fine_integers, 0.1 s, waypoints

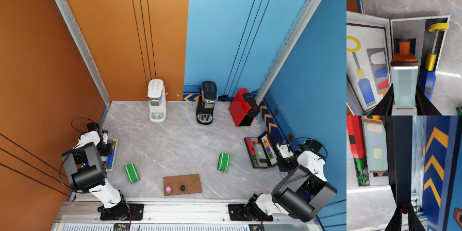R 201 -508 84, 26 -15 -95, -1 -99 16, 11. L 281 470 41, 9 18 -98, 7 -98 -17, 37. Camera -123 59 877, 64 1 -76, 1 -100 0
20111,-50818,8443,29584,202,3925,1094,28128,47029,4113,-29633,-946,-1440,3660

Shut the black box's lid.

19904,-48640,9564,30531,-192,3969,0,28001,46971,3538,-30094,-813,-1318,0
